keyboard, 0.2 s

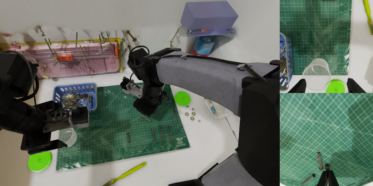R 61 511 238, 1 100 -1, 59 0 81, 5. L -180 426 123, 29 95 5, 17 0 -98, 64. Camera 558, 5 85 52, 100 -6 0

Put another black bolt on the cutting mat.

R> a7 f1 s17 e8 x5
